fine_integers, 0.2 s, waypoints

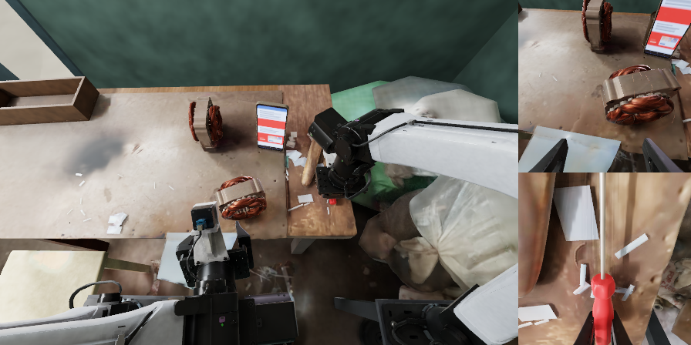R 271 -139 14, -4 -2 -100, 2 -100 1, 16. L 157 117 121, 81 16 -56, 16 -99 -4, 72. Camera 62 21 563, 44 4 -90, 1 -100 -4
27127,-13914,1376,31257,323,-634,1584,15721,11681,12113,-26742,-1897,-14063,7239

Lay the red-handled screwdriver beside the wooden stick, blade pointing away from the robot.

28001,-13869,677,31361,87,-97,0,16331,10996,10838,-25879,-2399,-15404,6796
